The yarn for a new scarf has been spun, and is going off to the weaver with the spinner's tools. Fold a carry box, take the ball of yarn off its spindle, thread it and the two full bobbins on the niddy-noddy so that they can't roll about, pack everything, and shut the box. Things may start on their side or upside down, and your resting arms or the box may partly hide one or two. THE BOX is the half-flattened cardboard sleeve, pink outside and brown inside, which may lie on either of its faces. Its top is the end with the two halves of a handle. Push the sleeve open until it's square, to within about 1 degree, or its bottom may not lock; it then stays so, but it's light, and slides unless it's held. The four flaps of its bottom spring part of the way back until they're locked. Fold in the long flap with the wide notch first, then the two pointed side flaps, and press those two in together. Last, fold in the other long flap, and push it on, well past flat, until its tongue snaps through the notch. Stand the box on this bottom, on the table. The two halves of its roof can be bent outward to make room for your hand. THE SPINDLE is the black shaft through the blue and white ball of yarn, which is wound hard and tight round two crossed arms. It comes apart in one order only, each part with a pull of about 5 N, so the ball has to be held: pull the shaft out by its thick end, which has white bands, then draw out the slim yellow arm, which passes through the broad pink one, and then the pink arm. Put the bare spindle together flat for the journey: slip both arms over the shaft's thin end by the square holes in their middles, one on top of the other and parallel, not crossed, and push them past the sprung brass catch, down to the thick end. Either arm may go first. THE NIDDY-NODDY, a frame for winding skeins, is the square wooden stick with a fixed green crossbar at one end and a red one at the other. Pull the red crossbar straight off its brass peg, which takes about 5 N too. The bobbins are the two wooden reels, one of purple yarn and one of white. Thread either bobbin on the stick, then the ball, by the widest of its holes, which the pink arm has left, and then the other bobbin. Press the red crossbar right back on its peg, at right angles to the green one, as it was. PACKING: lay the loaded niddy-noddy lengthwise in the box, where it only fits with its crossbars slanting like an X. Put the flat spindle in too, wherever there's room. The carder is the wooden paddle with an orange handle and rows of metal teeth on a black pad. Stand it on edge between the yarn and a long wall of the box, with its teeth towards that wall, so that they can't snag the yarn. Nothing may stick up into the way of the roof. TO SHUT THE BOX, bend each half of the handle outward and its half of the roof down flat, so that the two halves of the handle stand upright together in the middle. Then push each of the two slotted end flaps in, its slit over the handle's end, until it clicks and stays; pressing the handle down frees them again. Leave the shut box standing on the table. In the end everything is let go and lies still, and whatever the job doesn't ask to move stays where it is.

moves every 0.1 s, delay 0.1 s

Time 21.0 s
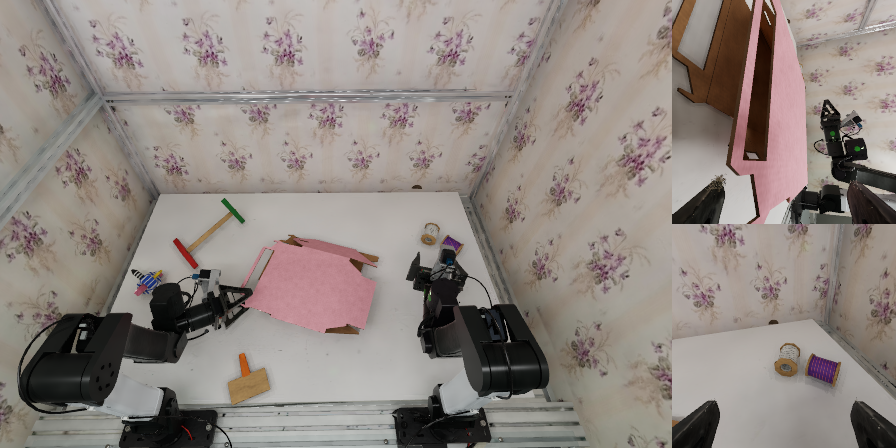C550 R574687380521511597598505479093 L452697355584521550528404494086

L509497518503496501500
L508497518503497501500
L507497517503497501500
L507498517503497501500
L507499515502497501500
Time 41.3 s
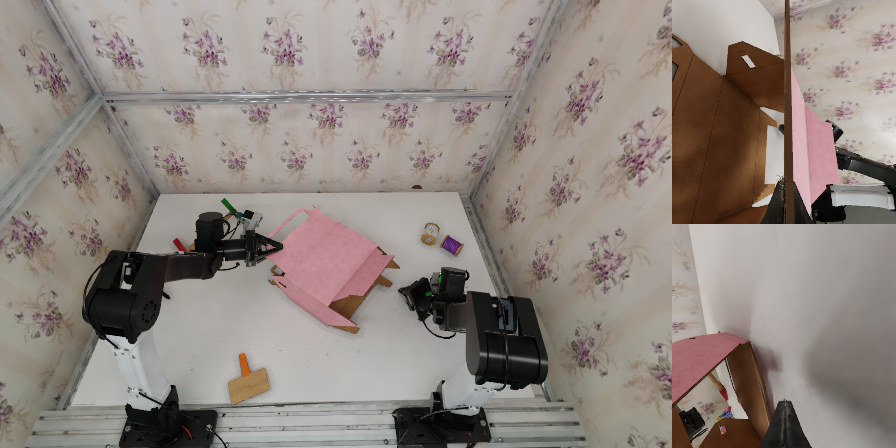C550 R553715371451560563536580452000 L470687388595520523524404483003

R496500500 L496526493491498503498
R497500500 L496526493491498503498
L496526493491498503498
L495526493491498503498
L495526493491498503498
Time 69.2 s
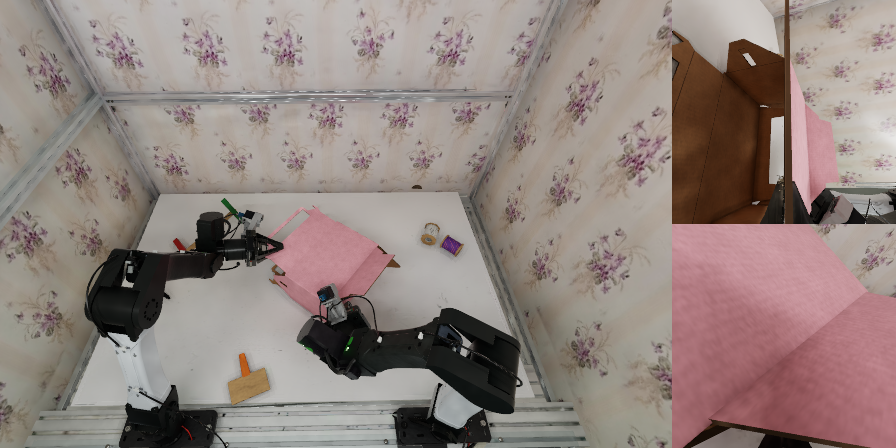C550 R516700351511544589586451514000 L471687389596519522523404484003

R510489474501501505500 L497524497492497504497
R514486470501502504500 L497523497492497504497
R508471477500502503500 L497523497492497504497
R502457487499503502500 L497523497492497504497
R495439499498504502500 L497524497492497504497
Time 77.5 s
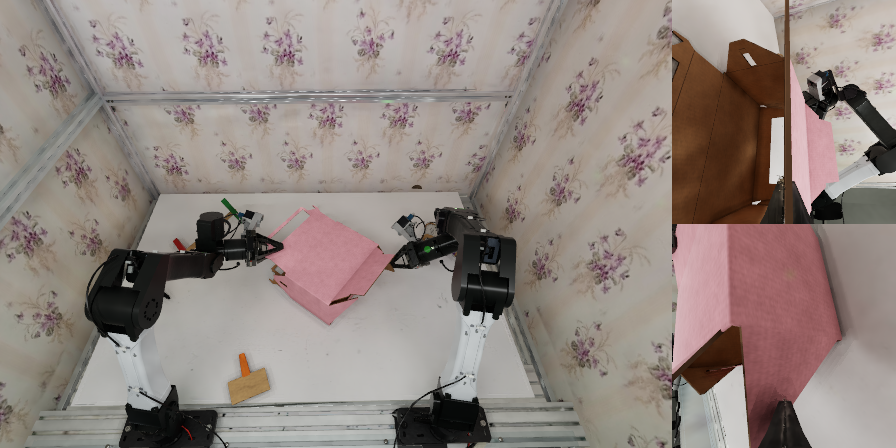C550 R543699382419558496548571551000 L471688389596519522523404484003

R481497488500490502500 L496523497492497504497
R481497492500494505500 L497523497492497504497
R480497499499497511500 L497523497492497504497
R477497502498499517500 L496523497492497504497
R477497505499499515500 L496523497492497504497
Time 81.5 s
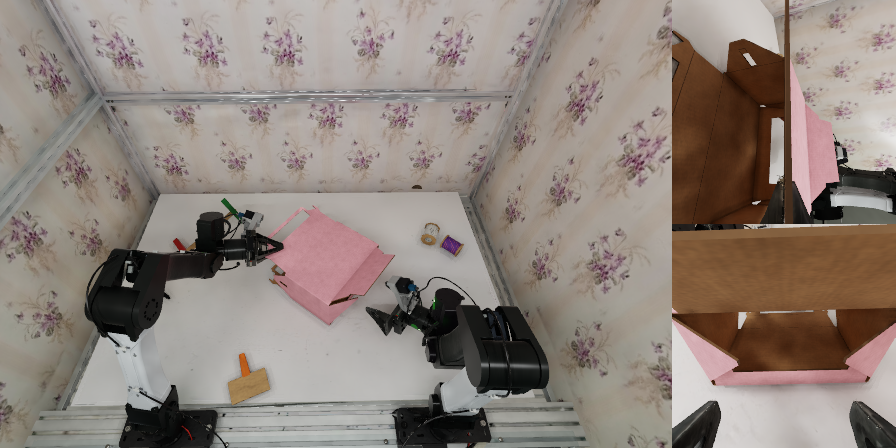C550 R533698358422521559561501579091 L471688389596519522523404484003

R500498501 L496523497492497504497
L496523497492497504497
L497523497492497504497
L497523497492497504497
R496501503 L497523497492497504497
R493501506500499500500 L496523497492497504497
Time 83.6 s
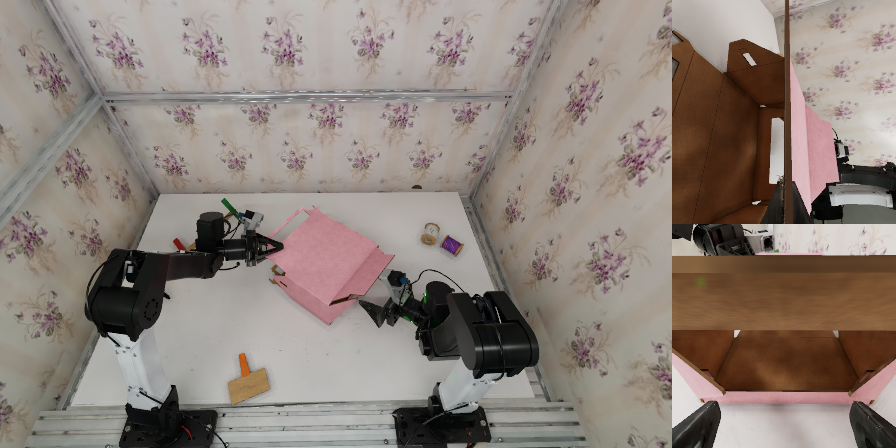C550 R529698362421520558559500581091 L471688389596519522523404484003

L496523497492497504497
L496523497492497504497
L497523497492497504497
R496501502 L497523497492497504497
R492502505 L497523497492497504497
R488501509 L497523497492497504497
R486499512501500500500 L496523497492497504497
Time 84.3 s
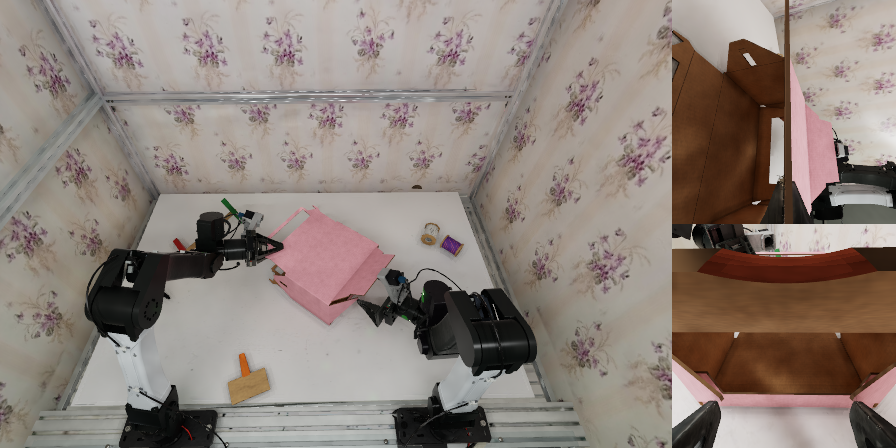C550 R527698364421521557559501581091 L471688389596519522523404484003

R489498510 L497523497492497504497
R490503507 L497523496492497504497
R498509499497501499500 L498523495492498504497
R504512494495501499500 L498523495492498504497
R508513491495501498500 L498523495492498504497
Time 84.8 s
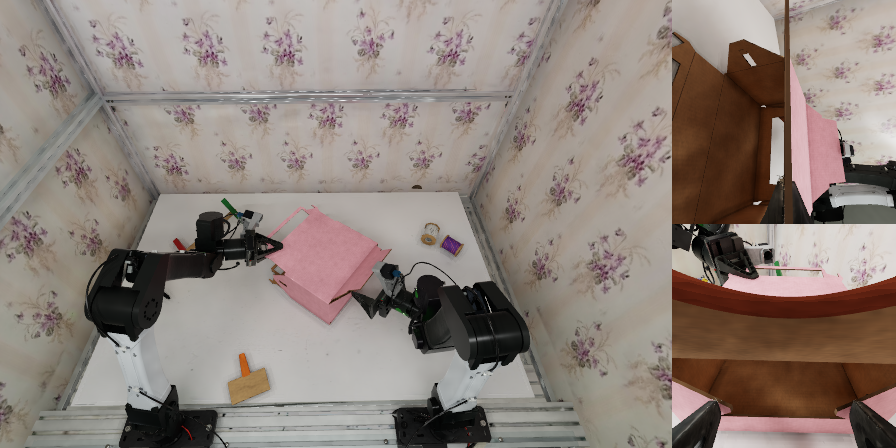C550 R524695367420516558558497581091 L470688389596519522523404484003

R511513488495501498500 L498523495492498504497
R511512486495500498500 L498523496492498504497
R511509487496500499500 L498523496492498504497
R516503483 L498523496492498504497
R522498478 L498523496492498504497
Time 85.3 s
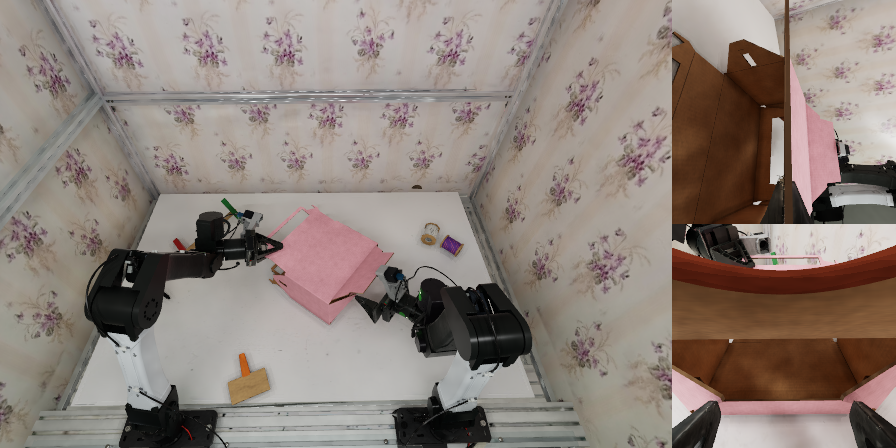C550 R528698365422520559561501580091 L470688389596519522523404484003

R525491477499498499460 L498523496492498504497
R524489478498497498460 L498523496492498503497
R517487483494497498460 L498523496492498503497
R511489486489498497460 L498523495492498504497
R506485487486498497460 L498523496492498504497
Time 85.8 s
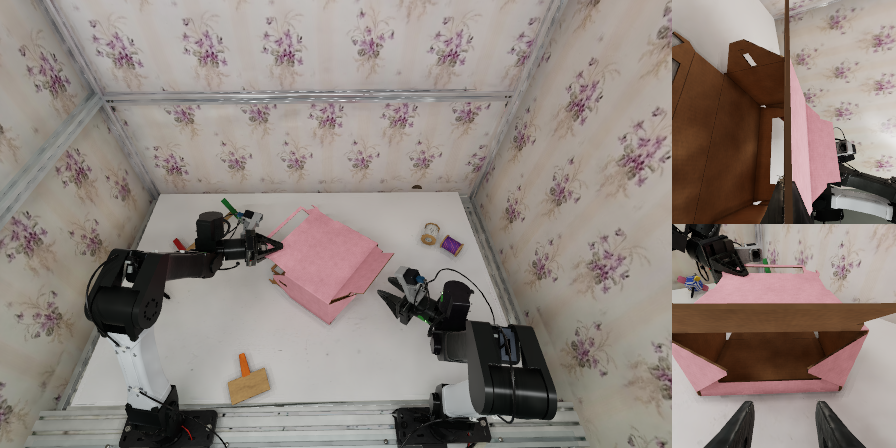C550 R538690361424520562563498577025 L470688389596519522523404484003

R505482485484500497475 L498523496492498504497
R504480483481501497494 L498523496492498504497
R502480484478502496500 L498523496492498504497
R499472493473505492500 L498523496492498504497
R495466499470507489500 L498523496492497503497
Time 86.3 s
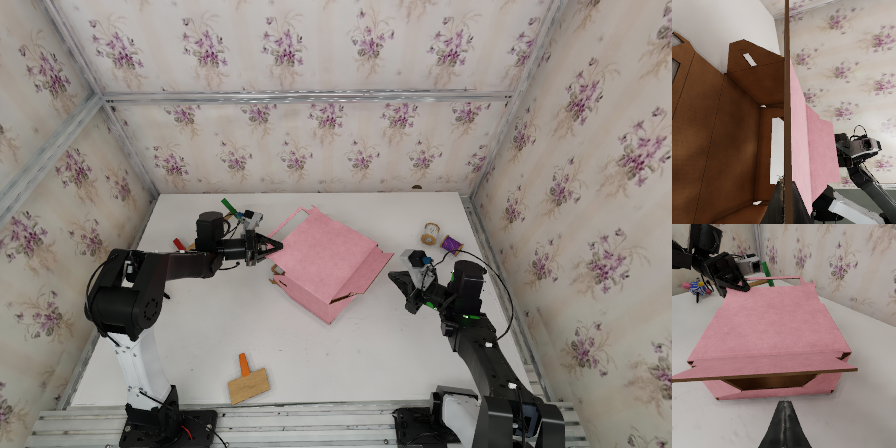C550 R540673361427531561565504576000 L470688389596519522523404483003

R491462498468508485500 L498524495492498503497
R492466494466509481500 L498523495492498504497
R496478483465511477500 L498523496492497504497
R500485474466511475500 L498523495492497504497
R503509472469510473500 L498523495492498504497
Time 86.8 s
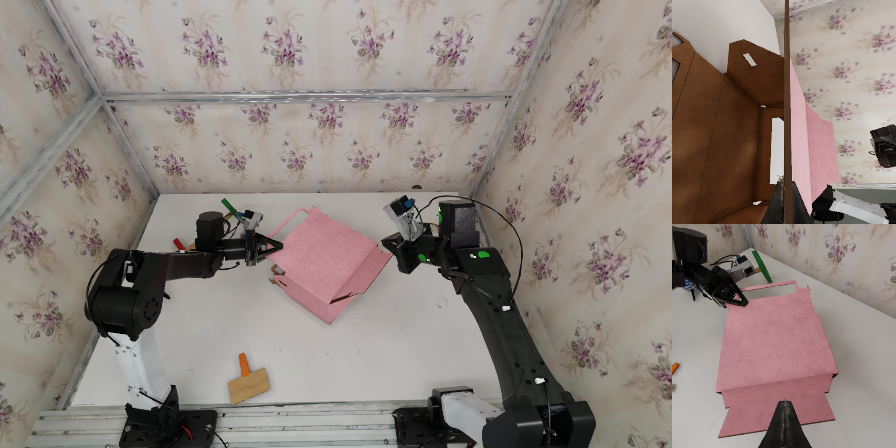C550 R532648365440560553571508570000 L470688389596519522523404484003

R505527476472509472500 L498523495492498504497
R504557484475508472500 L498523496492497504497
R502571493479507473500 L498523495492497504497
R505553496487506480500 L498523496492498504497
R509532498493505488500 L498523496492498504497
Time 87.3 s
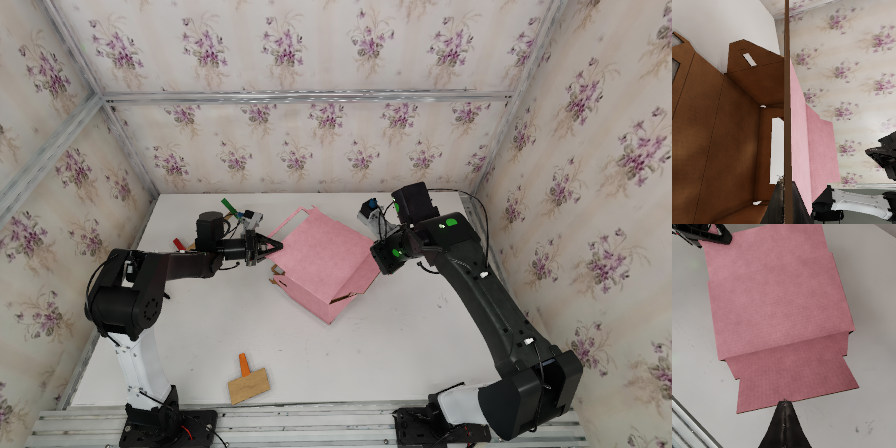C550 R528664361466587535576503565000 L470688389596519522523404484003

R510511498498504494500 L498523495492498504497
R508503497499502497500 L498523495492497504497
R505503496 L498523495492497504497
R505503495 L498523496492498504497
R504503495 L498523495492498504497
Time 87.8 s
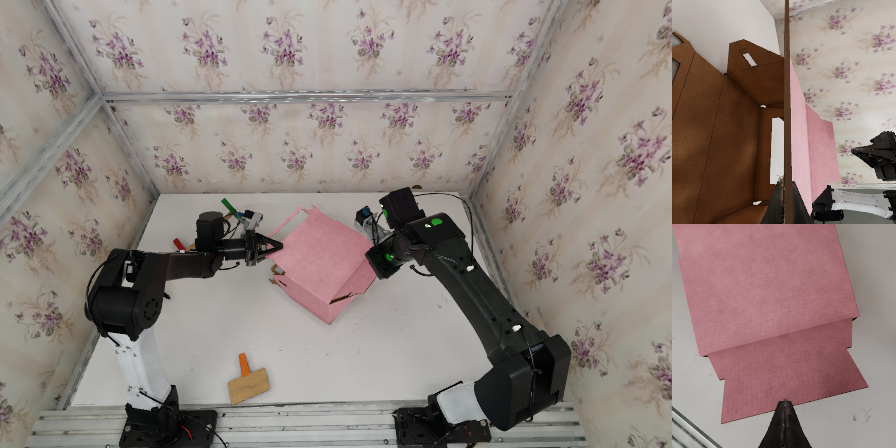C550 R529666361470589535577501564000 L470688389596519522523404484003

R503502495 L498523496492497504497
R502501496 L498523496492497504497
R502499497 L498523495492498504497
R501499498 L498523495492497504497
R501498499 L498523495492497504497
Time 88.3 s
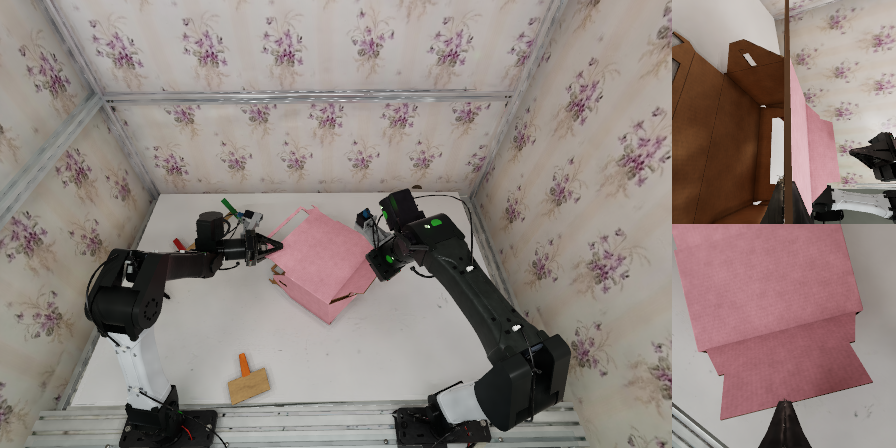C550 R530667360471590534577501563000 L470688389596519522523404484003

L498523495492498504497
L498523495492498504497
L498523496492497504497
L498523496492497504497
L498523496492497504497
R500507502 L498523495492498504497
R500513504 L498523495492498504497
R500519506 L498523496492497504497
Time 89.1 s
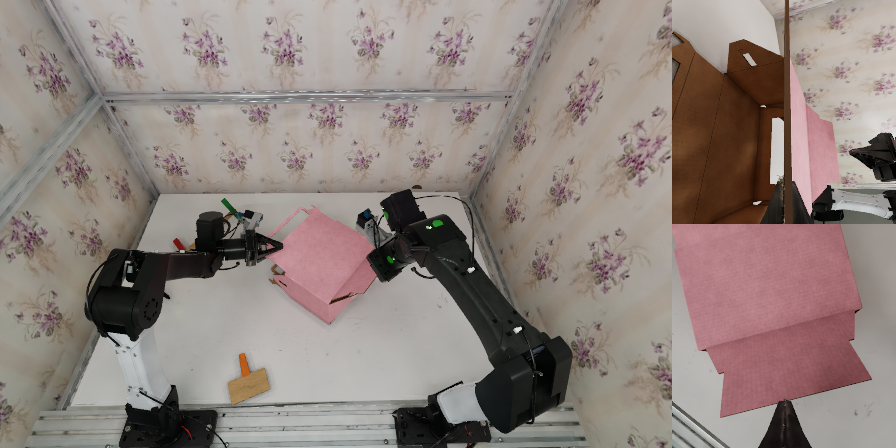C550 R531668360472590533578502563000 L470688389596519522523404484003

R498518509502500500500 L498523495492498504497
R500519509 L498523496492497504497
R502520508 L498523495492498504497
R505523504 L498523495492498504497
R506523502504499500500 L498523496492497504497
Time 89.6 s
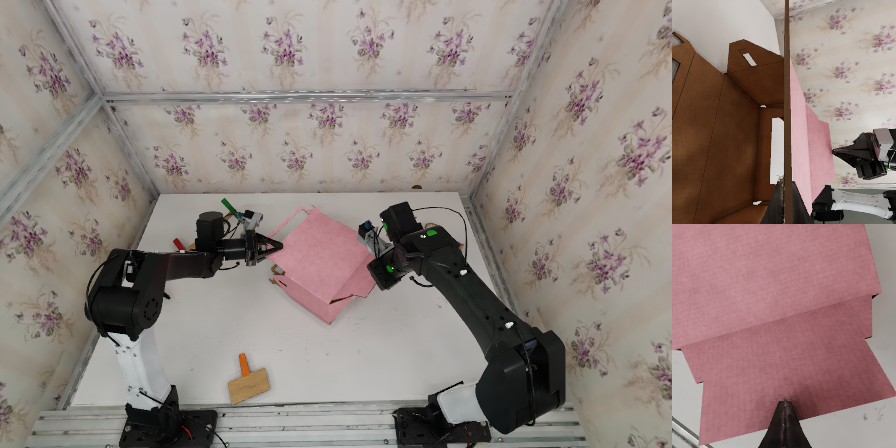C550 R533679359473591531579502562000 L470688389596519522523404484003

R504523503504499500500 L498523496492498504497
R501524505504498501500 L498523496492497504497
R498526508504498501500 L498523496492497504497
R495527510504498501500 L498523496492497504497
R491526513507494504500 L497523496492497504497
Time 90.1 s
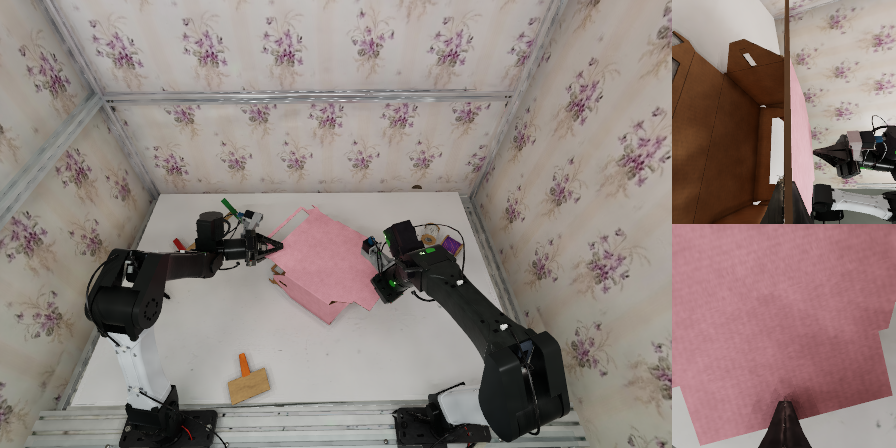C550 R535691358474591531579502561000 L470688389596519522523404483003

R488526515509490507500 L497523496492497504497
R485525516513483512500 L497523496492497504497
R482521518516478516500 L497523496492497504497
R477518521516478515500 L497523496492497504497
R471514523515479514500 L497523496492497504497
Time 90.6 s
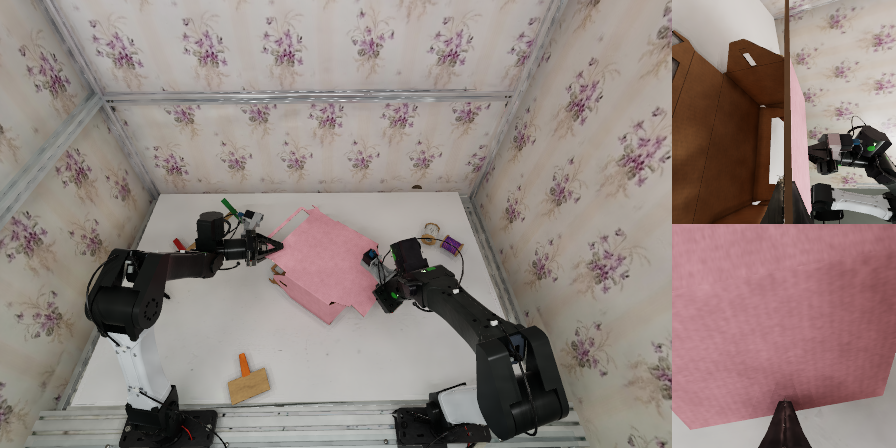C550 R534702360460584536570503571000 L470688389596519522523404483003

R466512526512484510500 L497523496492497503497
R463508527510489508500 L497523496492497503497
R465500527509492506500 L498524494492498503497
R466492526509494506500 L500525492491498503497
R468484527509495506500 L502526489491499503497
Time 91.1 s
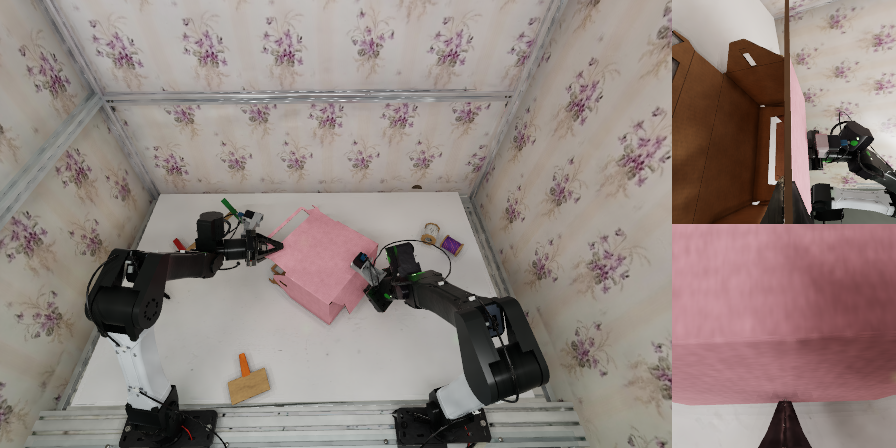C550 R526708366451580535561502579000 L470688389596519522523404483003

R470478528510496507500 L504528486490500503497
R470475529510497507500 L506529484489501503497
R471474529511497508500 L508530481489502503497
R470473530511497508500 L510532478488503503497
R469472531512497508500 L512533476487503503497
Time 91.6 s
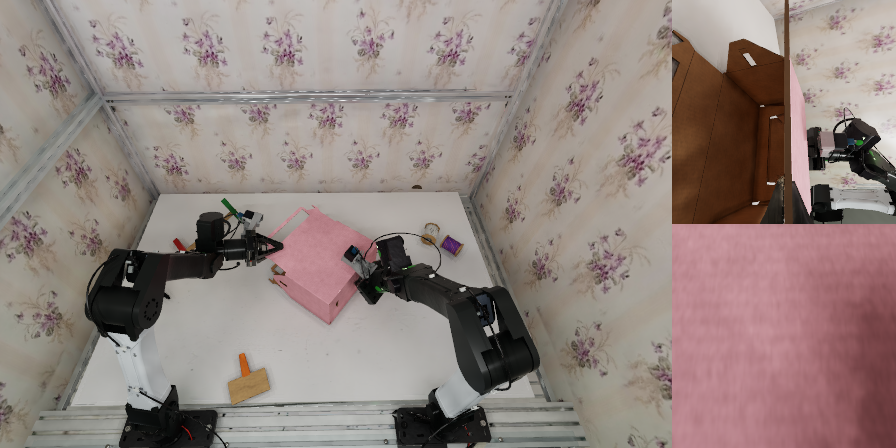C550 R521706370449578537560501580000 L470688389596519523523404484003

R468471532513496508500 L512533475487504503497
R468469531514495509500 L513533473487505503497
R470469528514495509500 L514532473487506503497
R470470526514495509500 L514532473487506503497
R475473521513495508500 L512531475488505503497
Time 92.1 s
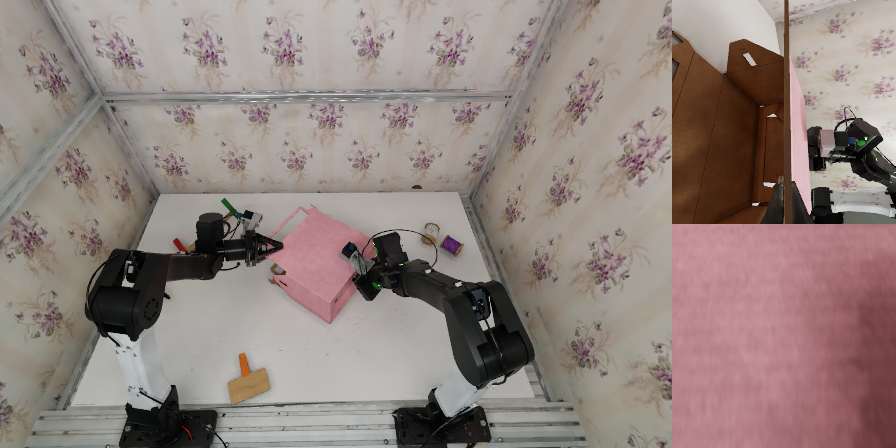C550 R520706373450578537561501579000 L470688389595519524523404484003

R479477517511495508500 L510530477489505503497
R486483510509496507500 L507528481490503503497
R493490503507497505500 L504526486491502503497
R501496496505497504500 L501524490492501504497
R507501489502498503500 L498522494493500504497
R514496484501497502500 L498521494493500504497
R519490481501497502500 L498521495493500504497
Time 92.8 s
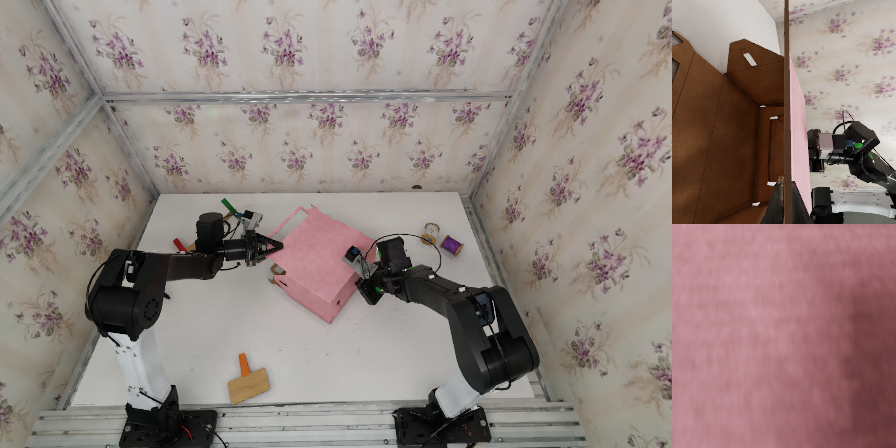C550 R523707369450578538562501579000 L470688389595519524523404484003

R523483478501496502500 L498521494493499503497
R525480475501496502500 L498521494493499503497
R515488479499495502500 L498522494493499503497
R504497484498494502500 L498522494492499503497
R495504489497494501500 L497522494492499503497
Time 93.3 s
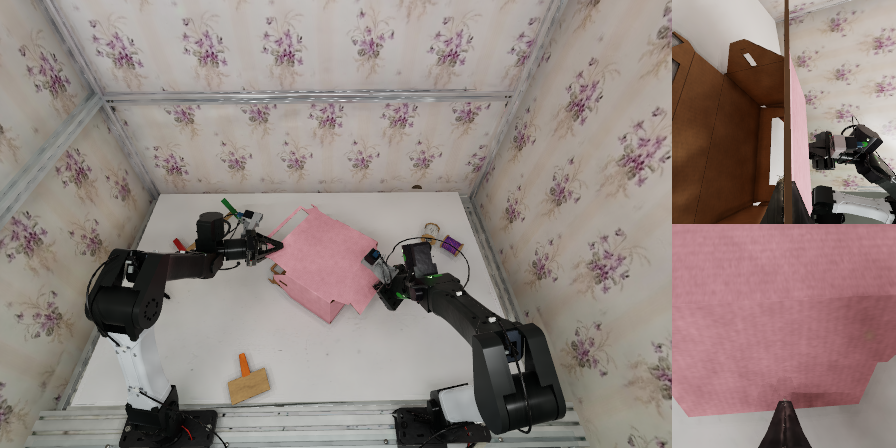C550 R533700364450576541562498578000 L470688389595520523524404484003

R494505492497495501500 L497522494492499503497
R495503494498496501500 L498522494492499503497
R494503495498496502500 L498522494492499503497
R495502497499497502500 L498522494492499503497
R496502498 L498522494492499503497
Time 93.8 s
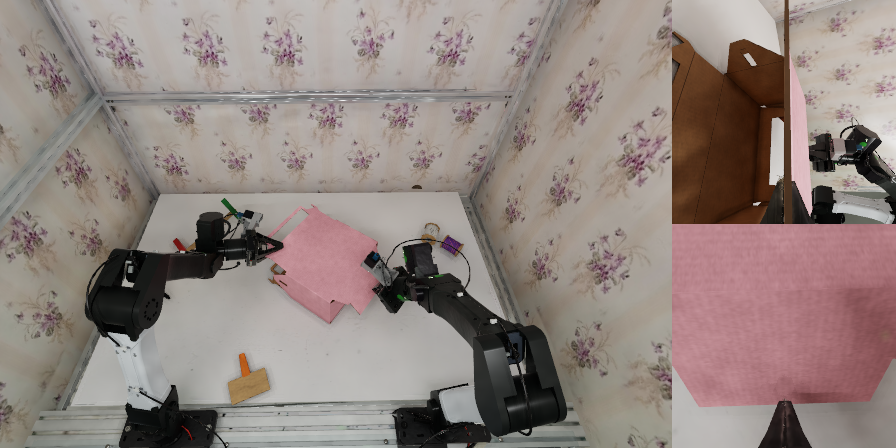C550 R532700362448576538560500580000 L470688389595520523524404484003

R498503499 L498522494492499503497
R499503500 L497522494492499503497
L498522494492499503497
L498522494492499503497
R500499502 L498522494492499503497
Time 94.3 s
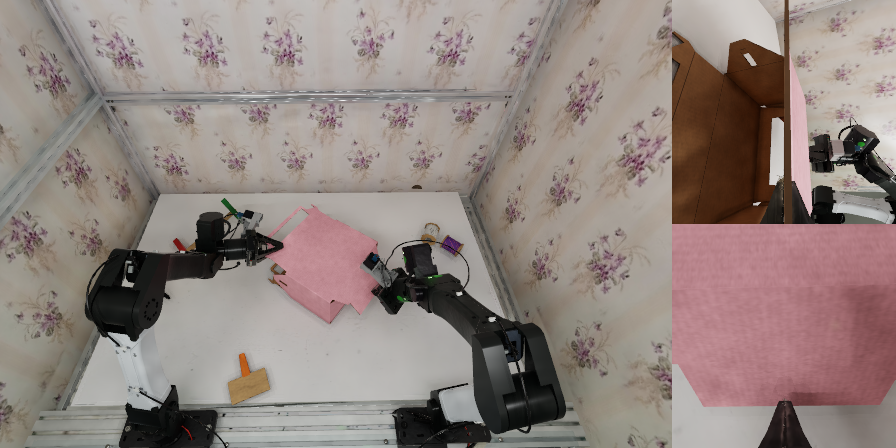C550 R532701362447577537559502581000 L470688389595520523524404484003

R500499502 L498522494492499503497
L498522494492499503497
L497522494492499503497
L498522494492499503497
L498522494492499503497
L498522494492499503497
R495502493501500501500 L498522494492499503497
R489505486502499503500 L498522494492499503497
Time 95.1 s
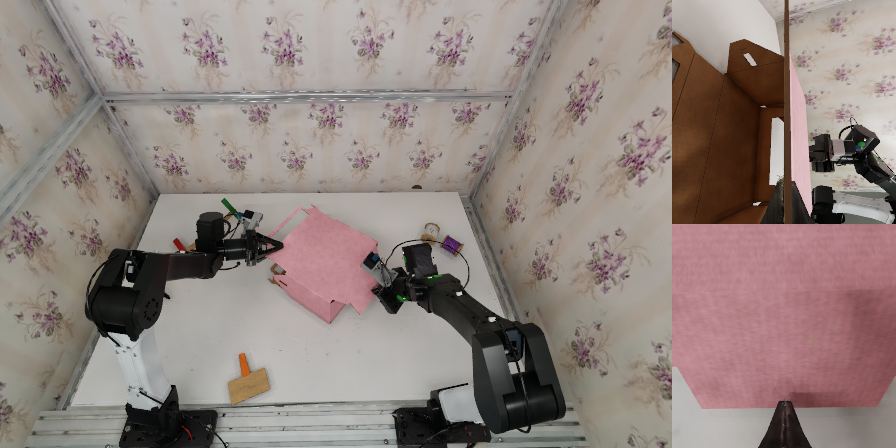C550 R532701362447576538559501581000 L470688389595520523524404484003

R484506482503499505500 L498522494492499503497
R482500485506499507500 L498522494492499503497
R480497500509501510500 L498522494492499503497
R478499510510501512500 L498522494492499503497
R476500518512501514500 L497522494492499503497
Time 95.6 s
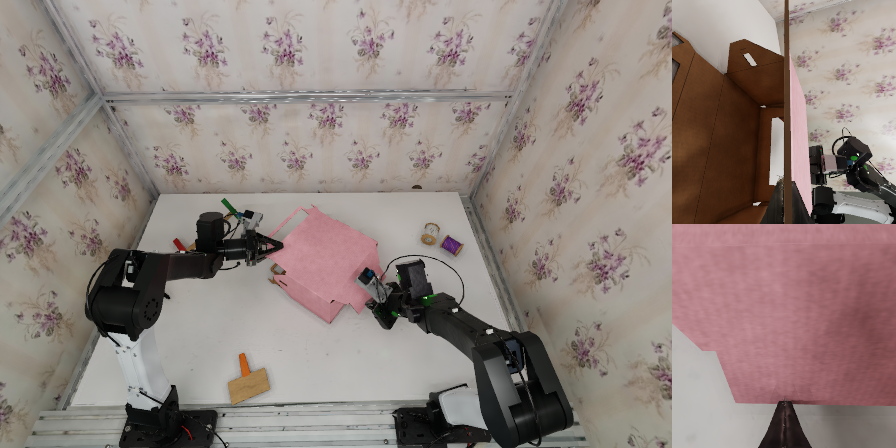C550 R526707355442572539557502582000 L470688389595520523524404484003

R473501521513501516500 L497522494492499503497
R472496522514500517500 L498523493492499503497
R472490524514500517500 L498523493492499503497
R474480525514500515500 L500524490491500503497
R476472524514500512500 L503525487490501503497
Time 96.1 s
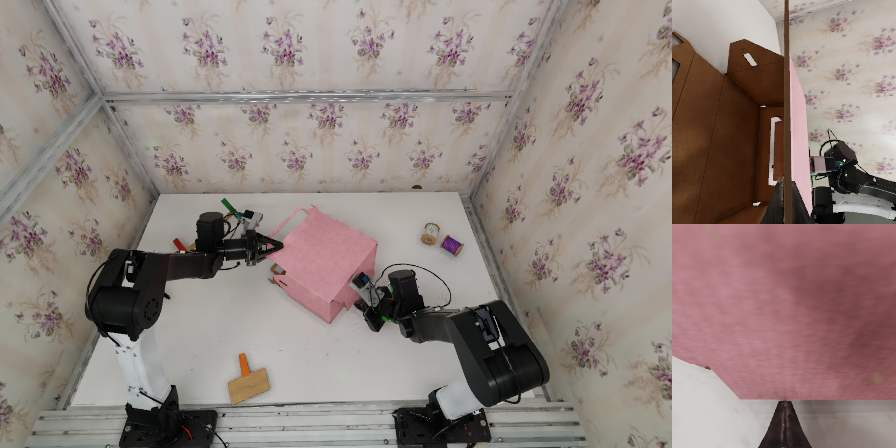C550 R519713359433560544558504582000 L470688389595520523524404484003

R478467523513499510500 L504527484490502503497
R479465523512499508500 L506528482489502503497
R481468523511499507500 L508529480489503502497
R482469522510499506500 L509530478488503502497
R484472520510500505500 L510530477488504502497
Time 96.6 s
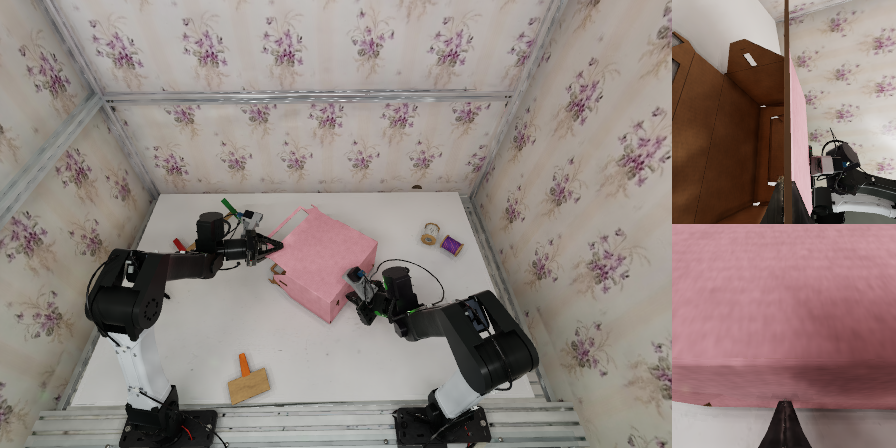C550 R514709363430554547557502582000 L470688389595519524524404484003

R485472519510500505500 L510530477488504503497
R484471520510500505500 L511531476487505503497
R483469521511499506500 L512531475487505503497
R482467522511499506500 L513531474488505502497
R481466523512499506500 L514532473487506502497
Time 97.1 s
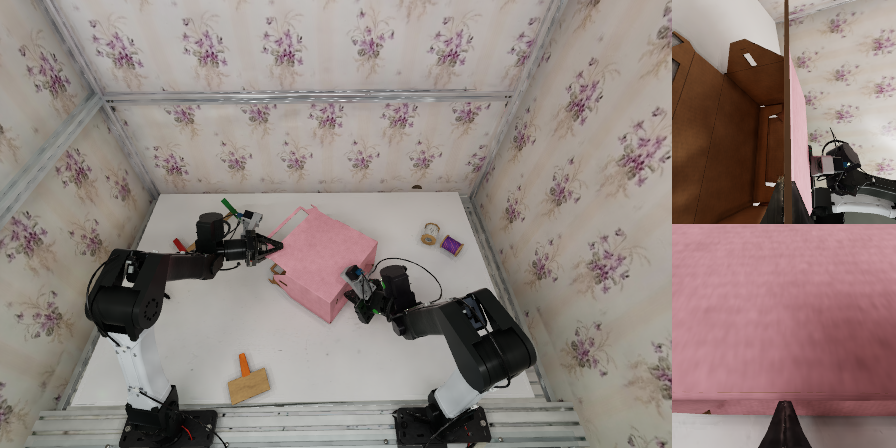C550 R513709364430554547557502582000 L470688389595519524523404484003

R482465522512499506500 L514532472487506502497
R483465522512499506500 L514531473487506503497
R485466520512499506500 L514531473487506503497
R487468519512500506500 L514532473487506503497
R487468519512500506500 L514531473487506503497
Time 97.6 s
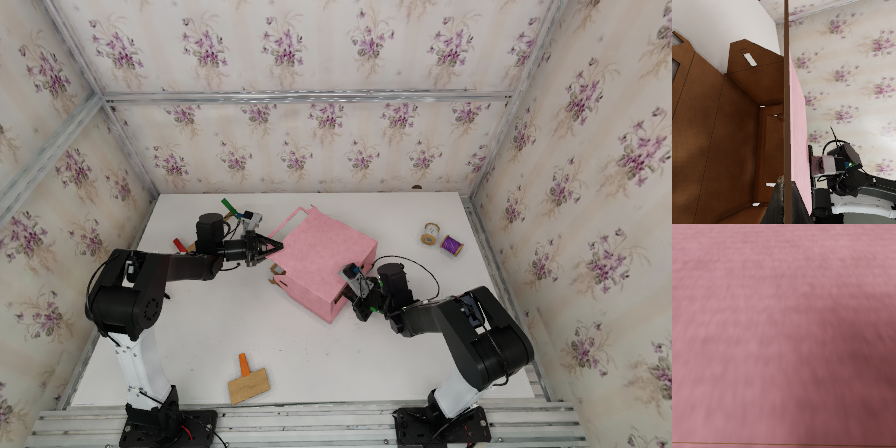C550 R512708365430553547556502583000 L470688389595519524523404484003

R487468519512500506500 L514531473487506503497
R488469518511499506500 L514531473487506503497
R492474515510500505500 L514531473487506503497
R495480511508500504500 L513531473487506503497
R498487506506500503500 L513531473487506503497
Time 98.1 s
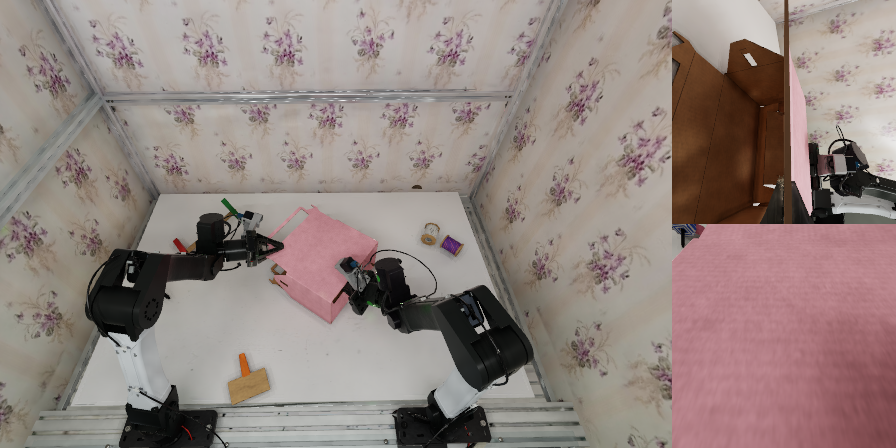C550 R509703369427548550556499583000 L471688389595519524523404484003

R499492504504500502500 L512531473487506502497
R499492503504500501500 L512531473487506502497
R500493503503500501500 L512531473487506502497
R500494502 L512531473487506503497
R500495502 L512531473487506503497
